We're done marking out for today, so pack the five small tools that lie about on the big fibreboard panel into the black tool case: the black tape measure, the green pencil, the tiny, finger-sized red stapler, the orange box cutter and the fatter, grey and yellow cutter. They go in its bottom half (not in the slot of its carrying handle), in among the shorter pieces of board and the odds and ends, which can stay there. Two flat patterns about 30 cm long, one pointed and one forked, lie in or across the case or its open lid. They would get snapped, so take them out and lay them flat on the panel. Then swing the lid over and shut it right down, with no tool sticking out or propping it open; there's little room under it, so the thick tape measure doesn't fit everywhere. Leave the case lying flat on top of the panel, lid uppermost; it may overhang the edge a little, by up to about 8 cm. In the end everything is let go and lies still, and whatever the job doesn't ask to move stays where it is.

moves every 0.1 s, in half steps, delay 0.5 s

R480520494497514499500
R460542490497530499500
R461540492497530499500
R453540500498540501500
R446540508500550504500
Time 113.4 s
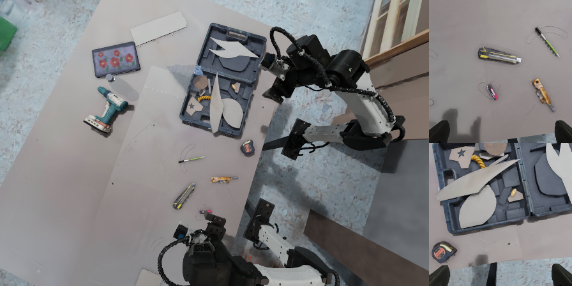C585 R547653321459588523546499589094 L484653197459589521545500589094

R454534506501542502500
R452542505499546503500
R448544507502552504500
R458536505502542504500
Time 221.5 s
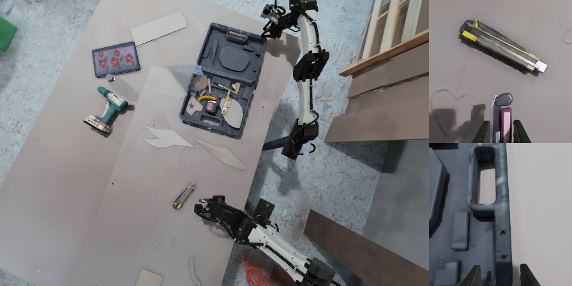C585 R561717419436575515531507595037 L486711206437577512517499599021

L466460578510506515490
L466460578510504515490
L466462583510506515490
L466464600509510514490
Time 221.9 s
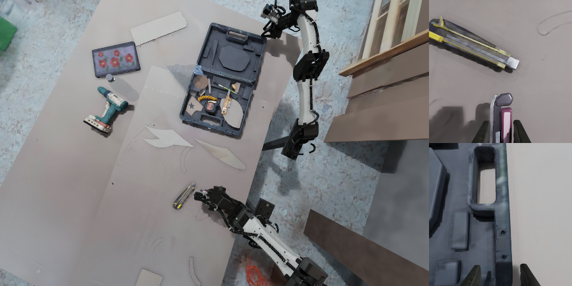C585 R561717419436575515531507595037 L486713216441579515525500597021

L469464583509506514490
L469464583510506513490
L471466589510508511490
L469468603510512511490
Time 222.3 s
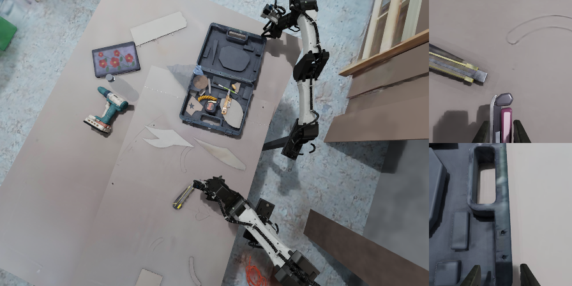C585 R561717419436575515531507595037 L485713227442579520533500594021

L475468587510510511490
L478468588510512511490
L479470596509516509490
L478472612509520509490
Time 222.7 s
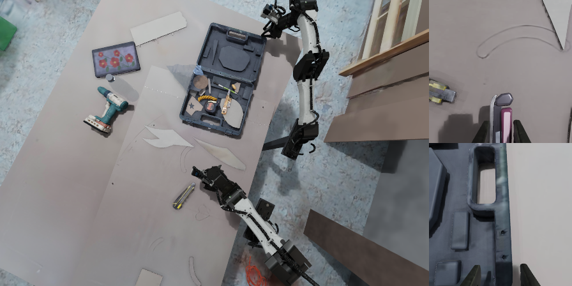C585 R561717419436575515531507595037 L483712239443579524540500592021

L483472594508516507490
L487474593508516507490
L486474597508518507490
L486476611505522506490
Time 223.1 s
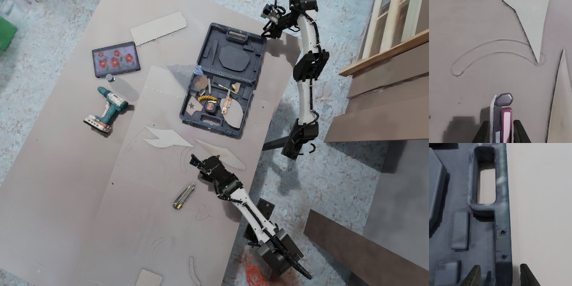C585 R561717419436575515531507595037 L480712250444578528545500589021

L490480591504518505490
L494482589504518505490
L496486588502520504490
L495488602501522502490
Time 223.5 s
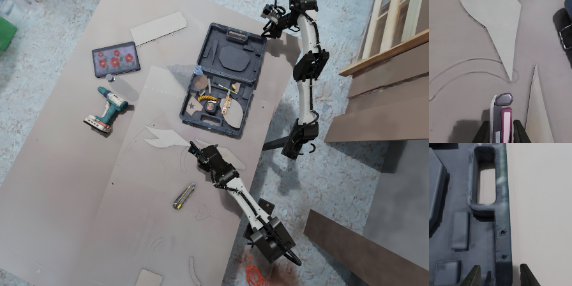C585 R561717419436575515531507595037 L478711263446577534552499585021

L501490581500518500490
L505494580500520500490
L504496582497520499490
L500496598497522499490
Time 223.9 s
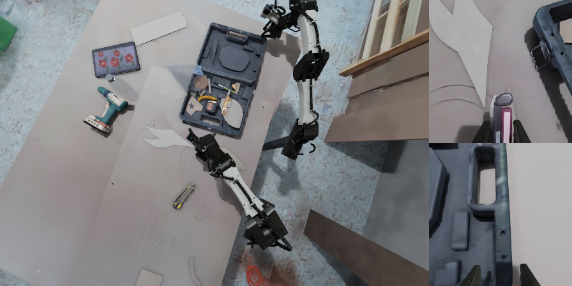C585 R561717419436575515531507595037 L475710276447575540559499580021

L506498579497520499490
L510500577497520499490
L509502580495520498490
L504500593497522499490
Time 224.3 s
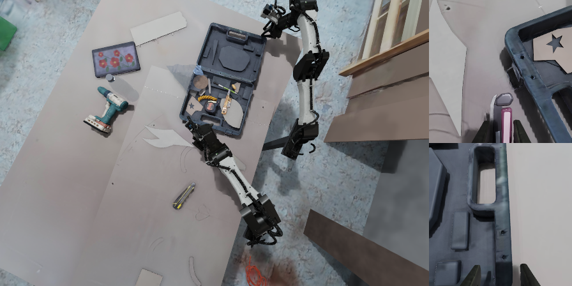C585 R561717419436575515531507595037 L474710289451574545566498575021

L510502577497520499490
L515504564495518498490
L515504555494516496490
L512502554496516497490
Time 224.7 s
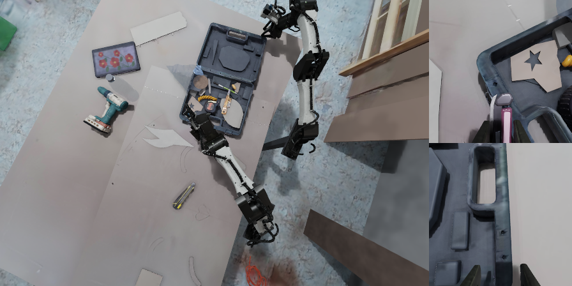C585 R561717419436575515531507595037 L472710301454574550573498569021

L514506544495514498490
L517510536495512498490
L517508532495510498490
L518508529496510497490
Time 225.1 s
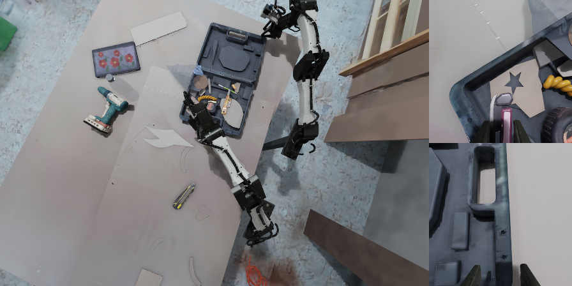C585 R561717419436575515531507595037 L471709313458573554578499563021

L516504530496510497490
L516504528496508497490
L516504528496508497490
L519508522496508497490
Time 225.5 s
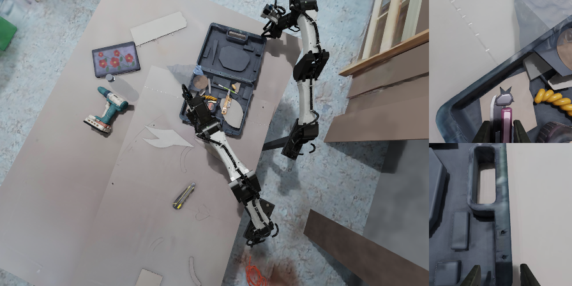C585 R561717419436575515531507595037 L470710318461574555581499559021

L520508515496506497490
L520508510496506497490
L519506511
L517504512
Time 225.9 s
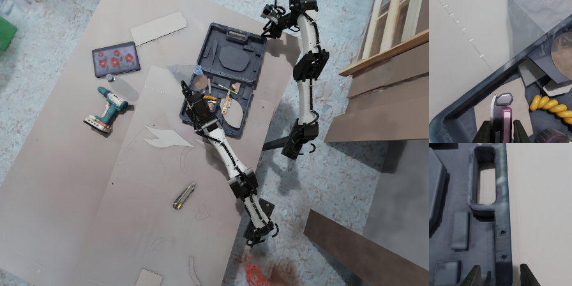C585 R561717419436575515531507595037 L470709321462574556582499557021

L515502513
L514502511
L510502506
L505502502
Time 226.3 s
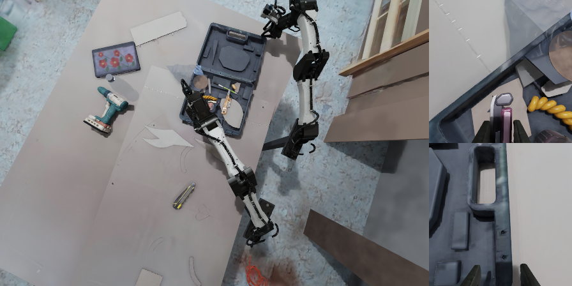C585 R561717419436575515531507595037 L470710322463575555583499556021

hold
hold
hold
hold
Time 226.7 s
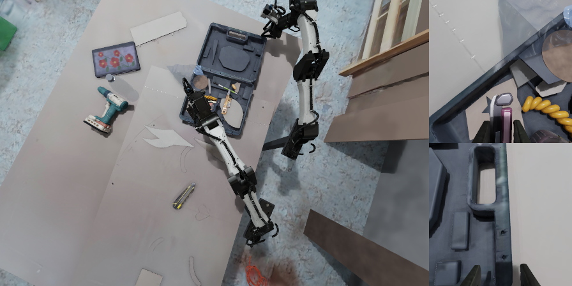C585 R561717419436575515531507595037 L472710323465575556584499554021

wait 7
L497510499
L498518501
L498536501
L499548503
L498552501
L497546504
L497538504
L495532504
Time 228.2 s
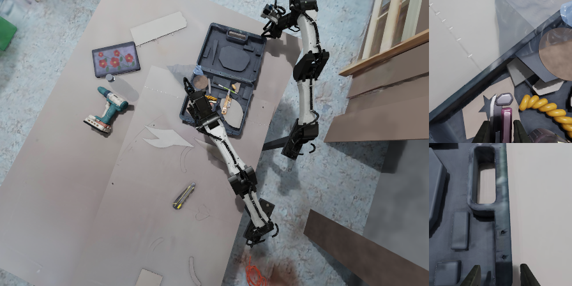C585 R561717419436575515531507595037 L473711323465575556584499554021

L497530504
L495528504
L497530504
L497534504
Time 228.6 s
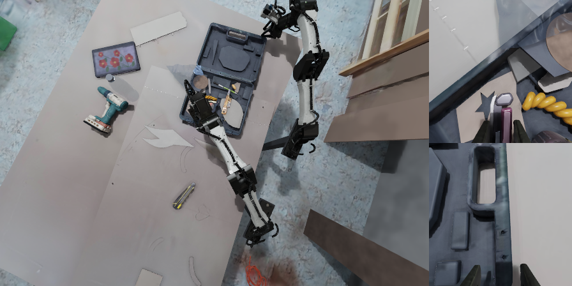C585 R561717419436575515531507595037 L473717323466576555584499554021

L498532501
L498526501
L500520500
L498516501
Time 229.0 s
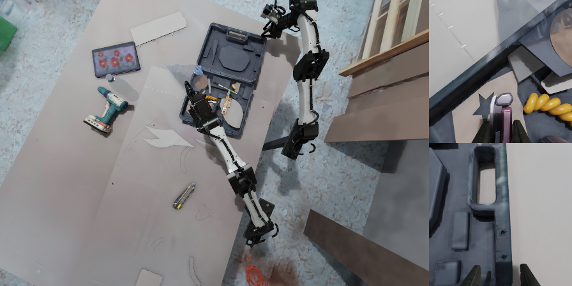C585 R561717419436575515531507595037 L473719323465576555584499554021

L500516500
L499516498
L499514498
hold
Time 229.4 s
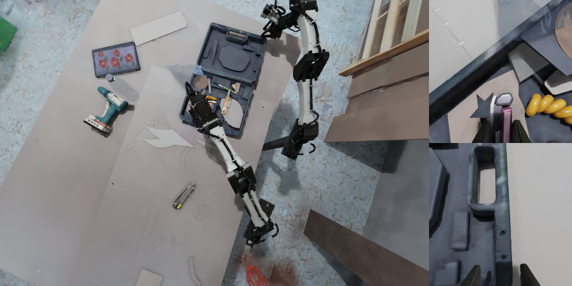C585 R561717419436575515531507595037 L473721323465576555584499554021

L499496503
hold
hold
hold
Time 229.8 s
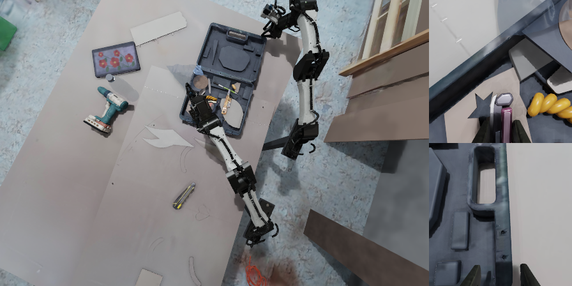C585 R561717419436575515531507595037 L473724323465576555584499554021

hold
R504504500503500505520 L499498498500500500514
R511508504502496510520 L499498498500500500510
R509510500505500511510 L499498498500500500508
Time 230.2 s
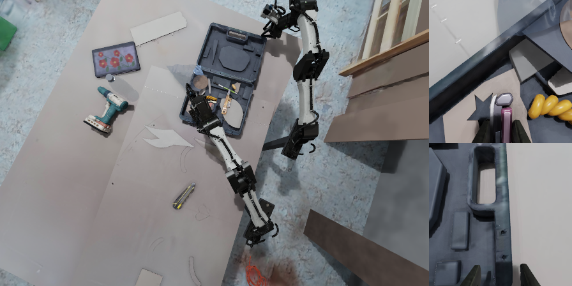C585 R561717419436575515531507595037 L473724324465575556584499554021

R513516498505500515500
R516508501511500519500
R511458523529500524500 L503468496
R519452535534500519500 L503438496
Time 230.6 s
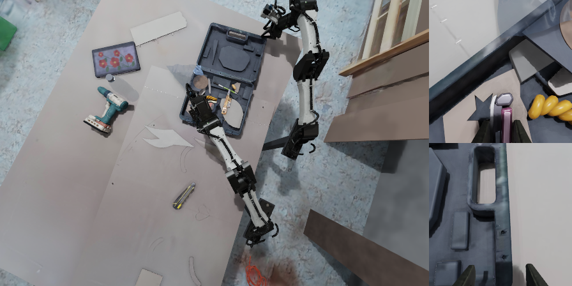C585 R561717419435575515531507595056 L472724324465575556584499554032

R515456533530500517500 L503424496
R514458524525500510500 L500404476499490498500
R512460521520500506500 L497390457500480500500
R511460519517500503500 L497398453499478498500
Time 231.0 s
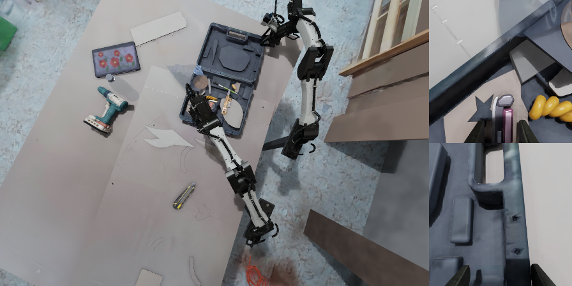C585 R563727415431572510531517594056 L472724324465575556584499554031

R511460515516500501500 L491408434500468500500
R509462514514500502500 L486428416499458498500
R507464510512498501500 L488452424497462499500
R504466509512498501500 L482454424500456500500
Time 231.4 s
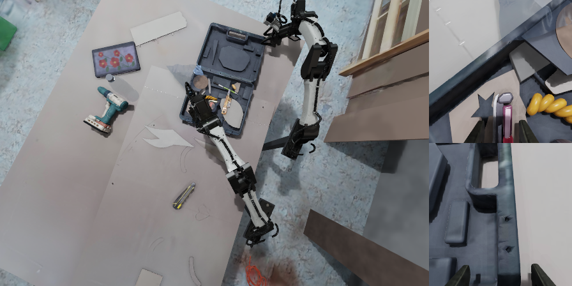C585 R563726417426566515530512595057 L473720322465577554583499555031

R499472507507498501500 L477454418500452500500
R495478504 L477452429503458501500
R494488501 L475446423504454503500
R496494500 L474446413504450503500
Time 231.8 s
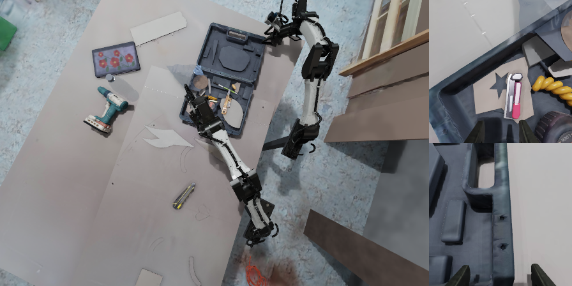C585 R565725418426565517531509595057 L474713312461579547575498566031

R495496498 L480452425502458504500
R495496498 L477452418501454502500
R496500495 L479456408500450500500
R496500497 L485460416500458500500
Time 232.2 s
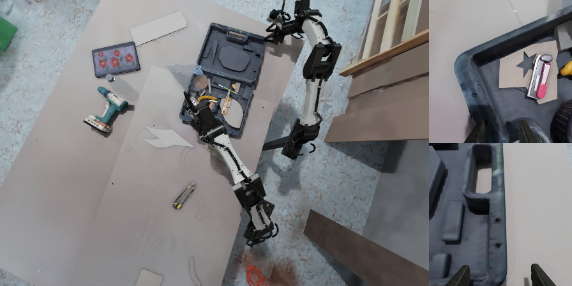C585 R566722419426565519530506595057 L473714303455581538563499578031

R498500496 L484462406497454499500
R498502496 L484462401497450499500
R498506496 L486462416498458501500
R498506496 L487464407497456499500
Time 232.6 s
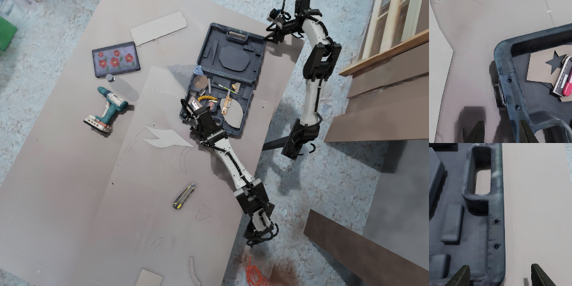C585 R566721420426564520530505595057 L471713294450581529548498588031

R500506496 L487464398497452499500
R500506496 L491466411496460500500
R501506497 L489464403496456500500
R500506496 L490466396495452498500
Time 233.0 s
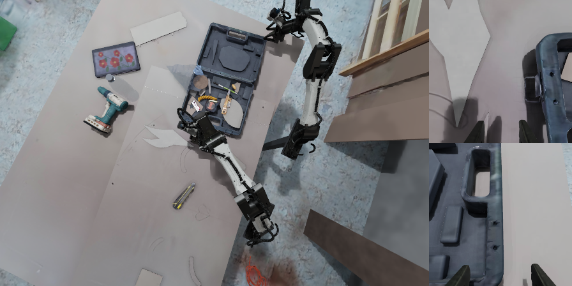C585 R565720420426564520530505595057 L469713283448583519530497595031

R501506497 L496468409495458498500
R499506498 L495468401495456498500
R499506498 L496468393495452498500
R499506498 L500468407495460498500
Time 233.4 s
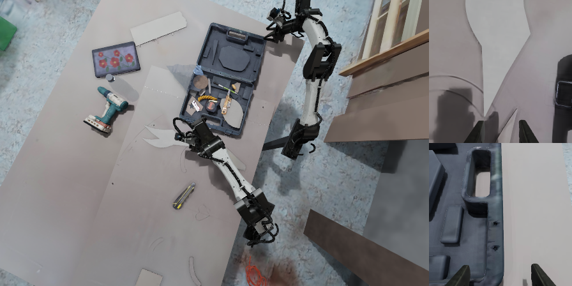C585 R565720420426564520530505595057 L468713273447584510513496599031

R502506499 L498468399495456498500
R502506499 L499468392495454498500
R499504498 L503470408493462499500
R499504498 L501468400493458499500
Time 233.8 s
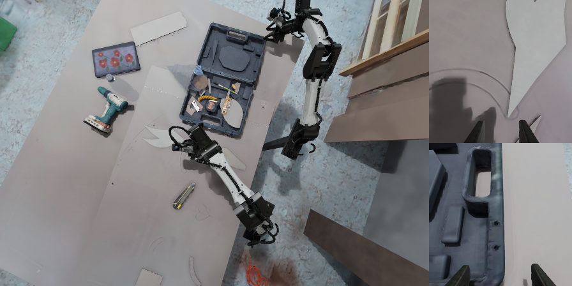C585 R565721420426564520530505595057 L466713263449586501494495600031

R499504498 L503470394495454498500
R502506499 L506470406492462497500
R499504498 L505470398492458497500
R499504498 L505470394494454496500
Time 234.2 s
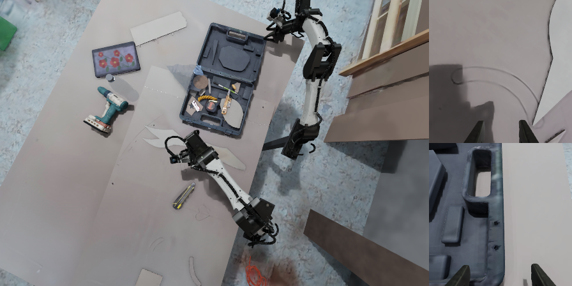C585 R565721420426564520530505595057 L464713252452587492475495597031

R499504498 L510472409492462497500
R502504499 L510470404494462496500
R502504499 L514470409493464494500
R499504498 L517472410493464494500
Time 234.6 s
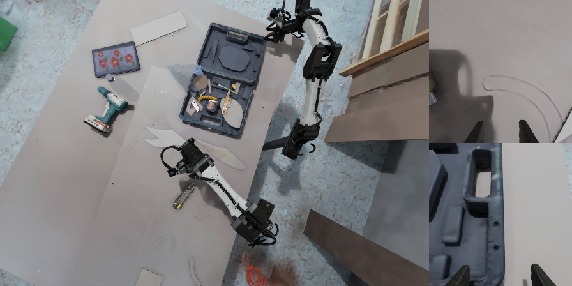C585 R565721420426564520530505595057 L463713242456588485459494591031

R499504498 L517472428493472494500
R499504498 L520474435493476494500
L522474443493480494500
L524474442493480494500
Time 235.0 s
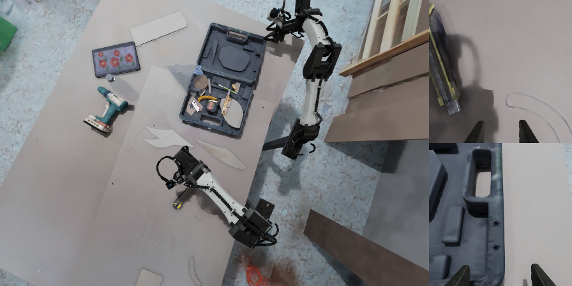C585 R565721420426564520530505595057 L461713231460589479443494582031

L522472443493480494500
L522472448493482494500
L523474451493484494500
L523474451495484494500
